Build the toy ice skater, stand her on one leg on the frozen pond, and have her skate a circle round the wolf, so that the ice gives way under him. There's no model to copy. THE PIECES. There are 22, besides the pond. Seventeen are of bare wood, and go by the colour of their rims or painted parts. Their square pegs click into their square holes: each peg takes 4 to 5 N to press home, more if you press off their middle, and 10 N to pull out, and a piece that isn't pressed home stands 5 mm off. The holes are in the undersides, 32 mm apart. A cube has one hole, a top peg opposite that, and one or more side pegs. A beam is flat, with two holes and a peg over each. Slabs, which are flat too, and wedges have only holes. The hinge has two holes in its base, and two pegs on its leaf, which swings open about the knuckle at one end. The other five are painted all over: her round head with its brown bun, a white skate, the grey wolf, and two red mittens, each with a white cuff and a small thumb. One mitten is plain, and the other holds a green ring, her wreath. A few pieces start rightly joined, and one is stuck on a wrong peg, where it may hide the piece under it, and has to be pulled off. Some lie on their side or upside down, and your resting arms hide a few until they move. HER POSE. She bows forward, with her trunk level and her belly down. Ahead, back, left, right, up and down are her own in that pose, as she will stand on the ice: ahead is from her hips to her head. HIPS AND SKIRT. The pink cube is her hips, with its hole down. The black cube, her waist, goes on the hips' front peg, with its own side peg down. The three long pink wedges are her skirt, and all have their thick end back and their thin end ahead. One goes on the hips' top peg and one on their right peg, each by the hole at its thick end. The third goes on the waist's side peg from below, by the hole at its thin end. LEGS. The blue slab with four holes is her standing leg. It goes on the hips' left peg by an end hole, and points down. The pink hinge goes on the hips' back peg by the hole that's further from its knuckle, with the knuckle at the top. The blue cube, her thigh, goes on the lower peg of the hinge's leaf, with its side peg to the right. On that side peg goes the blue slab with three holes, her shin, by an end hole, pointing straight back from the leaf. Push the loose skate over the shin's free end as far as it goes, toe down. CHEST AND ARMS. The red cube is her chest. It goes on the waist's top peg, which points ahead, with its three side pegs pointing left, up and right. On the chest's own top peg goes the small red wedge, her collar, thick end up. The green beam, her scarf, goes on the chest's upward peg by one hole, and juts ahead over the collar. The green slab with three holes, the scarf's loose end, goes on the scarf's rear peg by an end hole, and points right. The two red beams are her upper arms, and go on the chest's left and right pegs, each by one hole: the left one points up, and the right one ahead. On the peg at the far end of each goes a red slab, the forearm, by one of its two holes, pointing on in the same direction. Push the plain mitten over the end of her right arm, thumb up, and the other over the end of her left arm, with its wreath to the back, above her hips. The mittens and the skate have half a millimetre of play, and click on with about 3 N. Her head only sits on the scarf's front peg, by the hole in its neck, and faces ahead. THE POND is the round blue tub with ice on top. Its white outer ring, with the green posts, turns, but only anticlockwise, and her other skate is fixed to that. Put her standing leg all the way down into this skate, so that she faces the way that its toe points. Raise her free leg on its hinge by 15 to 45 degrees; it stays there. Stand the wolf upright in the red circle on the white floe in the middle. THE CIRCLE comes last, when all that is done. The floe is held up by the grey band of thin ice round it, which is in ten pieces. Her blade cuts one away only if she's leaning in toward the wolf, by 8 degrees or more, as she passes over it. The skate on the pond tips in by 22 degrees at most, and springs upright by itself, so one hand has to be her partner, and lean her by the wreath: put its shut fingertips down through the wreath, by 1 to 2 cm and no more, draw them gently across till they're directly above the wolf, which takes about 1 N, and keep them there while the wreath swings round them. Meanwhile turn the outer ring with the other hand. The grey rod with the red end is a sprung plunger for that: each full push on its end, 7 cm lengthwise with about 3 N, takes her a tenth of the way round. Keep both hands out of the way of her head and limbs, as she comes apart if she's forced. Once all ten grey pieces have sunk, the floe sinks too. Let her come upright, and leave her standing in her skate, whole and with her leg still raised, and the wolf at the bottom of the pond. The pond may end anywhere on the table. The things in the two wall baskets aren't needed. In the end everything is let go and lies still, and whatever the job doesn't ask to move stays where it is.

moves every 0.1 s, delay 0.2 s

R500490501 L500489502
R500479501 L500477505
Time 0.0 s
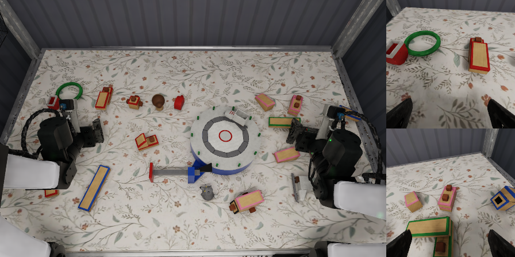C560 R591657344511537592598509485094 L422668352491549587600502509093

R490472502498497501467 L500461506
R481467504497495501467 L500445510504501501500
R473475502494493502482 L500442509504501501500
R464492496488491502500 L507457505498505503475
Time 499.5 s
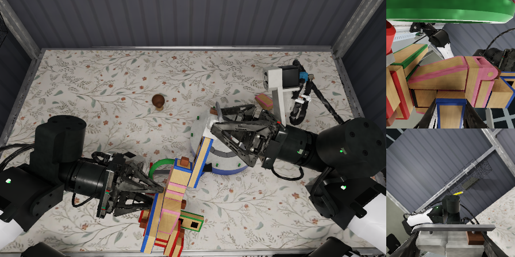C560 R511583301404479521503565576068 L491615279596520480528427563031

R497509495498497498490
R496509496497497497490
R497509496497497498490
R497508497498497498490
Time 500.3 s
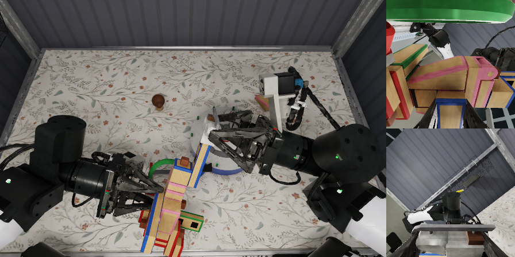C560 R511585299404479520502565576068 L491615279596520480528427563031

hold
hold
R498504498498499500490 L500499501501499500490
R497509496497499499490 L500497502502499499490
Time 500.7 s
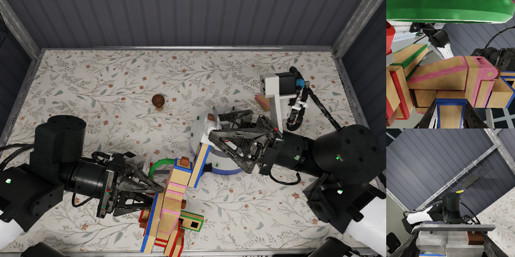C560 R511585299404479521502564576068 L491615279596520480528427563031

R496511495497499499490 L500498502
R497511495497499499490 L501498502
R496514496496498497490 L501496503504499499490
R494520493494495495490 L501493505506499498490
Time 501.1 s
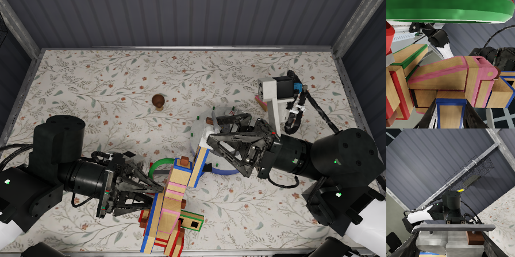C560 R510586298405479521502565576068 L491615279596519480528427562031

R492526491493493494490 L501490508508498497490
R491531489491491492490 L502487509510498496490
R491531489491491492490 L502487509510498496490
R492526492491492493490 L501488508509499497490
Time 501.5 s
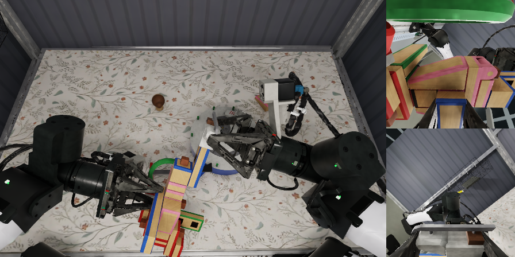C560 R510587297405479521502565576068 L491614279596519481527426562031

R493525493492493493490 L501488506509499497490
R492527491492493493490 L501488506509499497490
R492529490492493493490 L501488506509499497490
R491531488491493493490 L501488506509499497490
R491532488491493492490 L501488506509499497490
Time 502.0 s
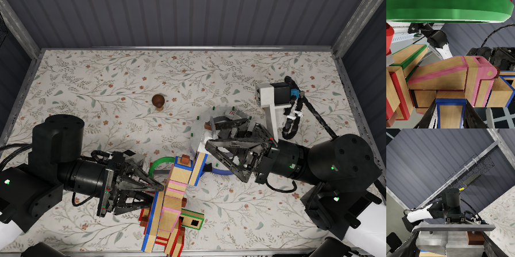C560 R509588297405479521502565576068 L491614280596519481527426562031

R490533488491492492490 L501489506509499497490
R491527491493493493490 L501492504506499498490
R492524494493494493490 L501496502503500499490
R492521496494495493490 L500499501501500499490
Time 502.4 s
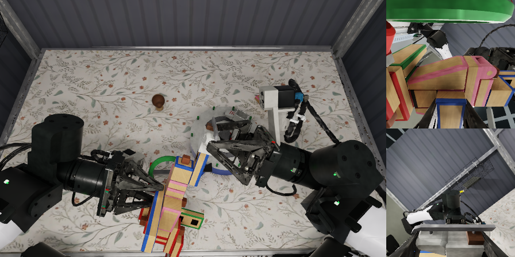C560 R510587296406476523502564577068 L491614280596519481527425561031

R493519498494495494490 L500500500500500500490
R493519498494495494490
R494516499495496494490 L500502499499500500490
R495514500496497495490 L500503498498501501490
R495511501496498496490 L500505497497501501490
R496508502497498496490 L500506497496501501490
R497507502497498497490 L500507496495501501490
R496508502497498497490 L500507496495501501490
R496508502497498496490 L500507496495501501490
R496508502497498496490 L500507496496501501490
R496508502497498496490 L500507496496501501490
R496508502497498497490 L499507497496501501490
R496508502497498497490 L499507497496501501490
R496507502497498497490 L500507496496501501490
R497507502497498497490 L500507496496501501490
R499510507491498500490 L500507496495501501490
R502512512485498504490 L499507497496501501490
R502514515480497505490 L499507497496501501490
R503515517478495505490 L500507496496501501490
R501515517477494504490 L500506496496501501490
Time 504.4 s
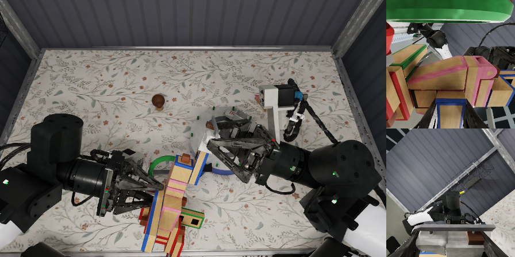C560 R510587298406474524500568573068 L491614280596519482527425561031

R501516517477494503490 L500506496496502501490
R501516516477494503490 L499506496497502501490
R500517516477494503490 L499506495497502501490
R500518515478494503490 L500506495497502501490
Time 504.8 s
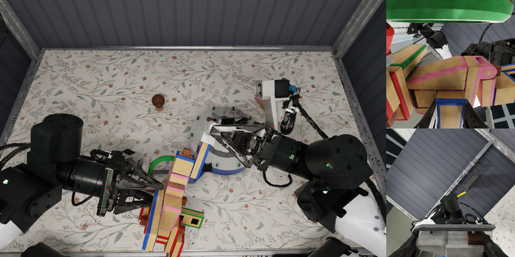C560 R511590303407474525494580560068 L491614280596520482527426562031

R500516513480494503490 L500506495498502500490
R500515511482495502490 L500505496
R500512507487496501490 L500505496
R500512505488496501490 L500505496
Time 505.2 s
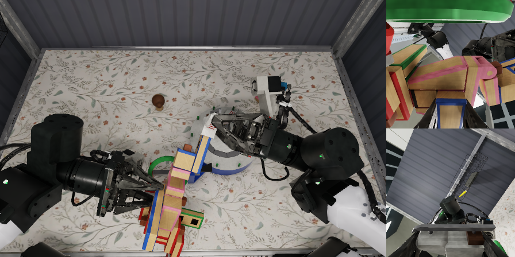C560 R512592308407475525488589545068 L491614280596520482527426562031

R499512505488496501490 L500505496498502500490
R499513506487496501490 L500505496498502500490
R499513506488496501490 L500505496498502500490
R499512504490496501490 L500505495498502500490
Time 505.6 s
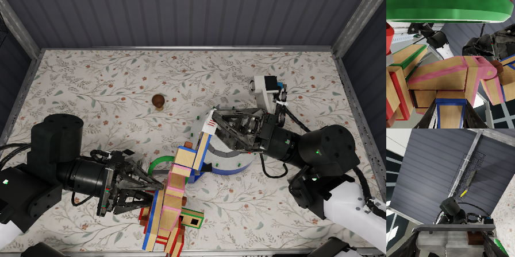C560 R512594310407476526486592537068 L491614280596520482527426562031

R499510502492497501490 L500505496498502500490
R500508501495497500490 L499505496
R500508500496498500490 L499505496
R500507500496498500490 L500505496498502500490
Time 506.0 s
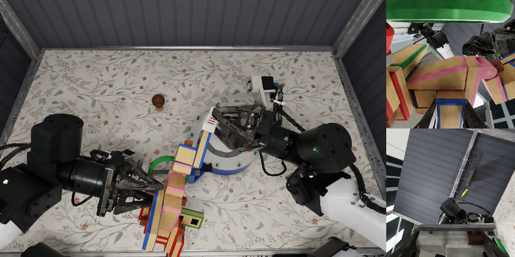C560 R512595311407476526485594532068 L491614280596520482527426562031

R499507499496498499490 L500505495498502500490
R500507500496498499490 L500505496498502500490
R500507500496498499490 L499505496
R500507500496498499490 L499505496
R500507499496498499490 L500505496498502500490
R500507499496498499490 L500505495498502500490
R499507499497498499490 L500505496498502500490
R499507500497498499490 L499506496
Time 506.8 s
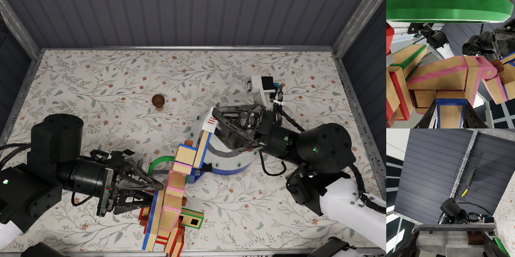C560 R512595311407476526484594531068 L491614280596520482527426562031

R499507500497499499490 L499506496
R500507500497499499490 L500506496
R500507500497499499490 L500506496498502501490
R500507500497498499490 L500506496498502500490
R499507499497498499490 L499506496
R499507499497498499490 L499506496
R499507500497499499490 L500506496498502501490
R500507500497499499490 L500506496498502501490
R500507500497499499490 L500506496498502501490
R500507500497498499490 L499506496497501501490
R499507499497498499490 L499505496497501501490
R499507499497498499490 L499506496497501501490
R501504501499500500490 L499508494494502501490
R503500502501501501490 L498510492491502502490
R502500502501501501518 L498510492491502502490
R502501501501501501518 L499510492491502502490
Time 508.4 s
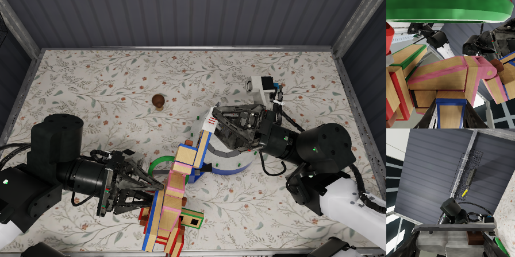C560 R512595311407476526484594531068 L491614280596520482527426562031

R502501501501501501516 L499510492491502502490
R502501501 L498510492491502502490
R502500502 L498510493491502502490
R502500502 L498510492491502502490
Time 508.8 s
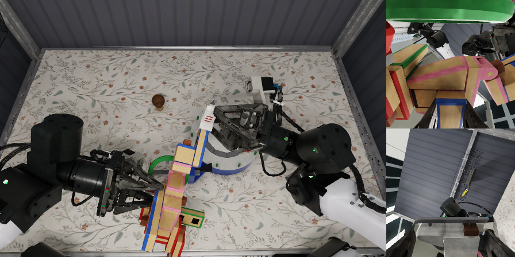C560 R512595311407476526484594531084 L491614280596520482527426562031

R510501501 L498510492491502502490
R519502499 L498510492491502502490
R526504496 L498510492491502502490
R528501491 L499510492491502502490
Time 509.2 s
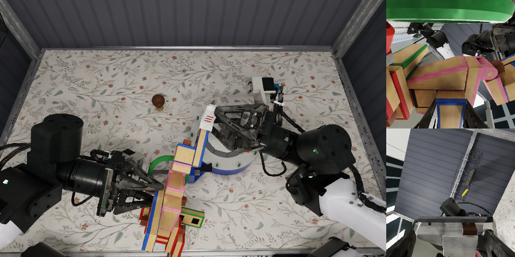C560 R514597312407476528485594531084 L491614280596520482527426562031

R528499487502497502484 L500510496495502501490
R527500486502497501484 L501509502500501500490
R521501499503501499491 L503508511507500499490
R515501512504505496500 L505507518514500498490
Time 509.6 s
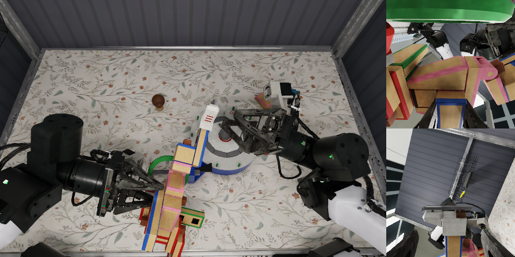C560 R523599311408476530485594530069 L491614280596519482526425561031

R509502528504509494500 L506506522517499498490
R506504540504512492500 L505504524519498497490
R504505545503513491500 L504502524519497497490
R506508548503515489500 L504501525520496498490
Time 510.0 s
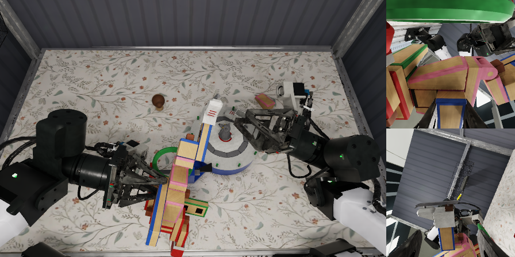C560 R527601316409479535491594533069 L493614284597518483524417550031

R507510549503516488500 L504501526521495498490
R508511547503516488500 L504501526520495498490
R509515548503516486500 L504499528522494498490
R511517548502516484500 L504498529523494498490
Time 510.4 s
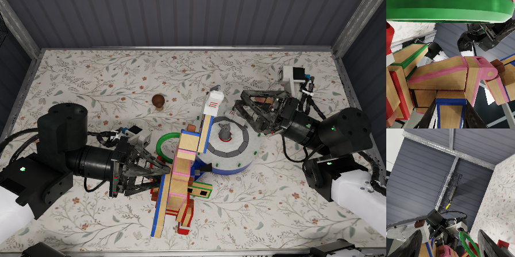C560 R528603329412487546504593535069 L494613290598516488519408534031

R511515543502514485500 L503498527521494498490
R513517542502513483500 L503496529523494498490
R515521541502513481500 L503495531525493498490
R513519536501511483500 L503495528522493498490
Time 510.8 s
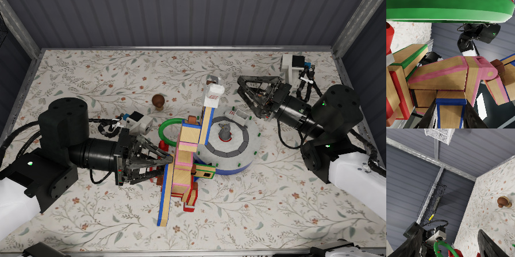C560 R531608341418498557522591535069 L495612295599514492516403518031

R515522535501510481500 L503496529524493498490
R516525535501510479500 L503496531526492497490
R515519529501508483500 L502498528522493498490
R516522528500507481500 L501499530524492498490
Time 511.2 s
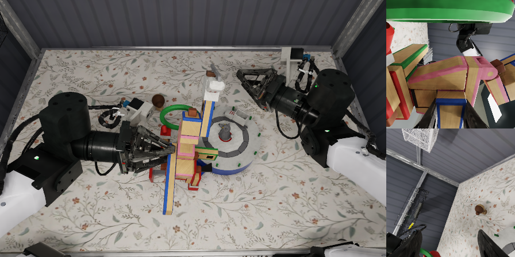C560 R534615352424512564540586531069 L497611301599512497512401500031

R518525529500507478500 L501501531527491497490
R515518524500505482500 L500501526523491498490
R518522523499504480500 L500504527524491498490
R520526522498503477500 L498508527526490497490
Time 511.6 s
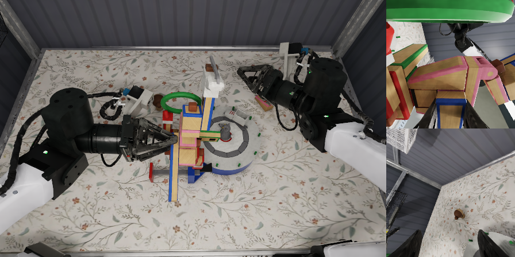C560 R539623360432526569557577527069 L498611307600508501508402481031

R523530524498502474500 L498513529529489497490
R525534522497501472500 L496517530530488497490
R526536517495500472500 L495514527531487497490
R527536514494498471500 L494509525533487496490
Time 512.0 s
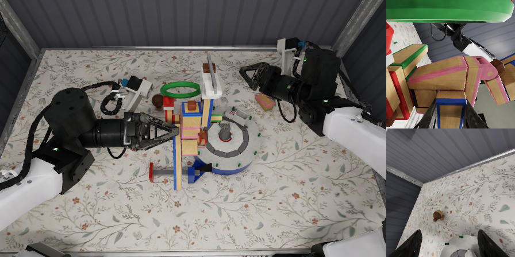C560 R544631366441541570573564524069 L498613313600504506506408460031

R528535510493496472500 L493506522534486496490
R528534507492495472500 L492504521535486496490
R528534503491493472500 L490503519534485496490
R528533500490491473500 L489503518532485495490
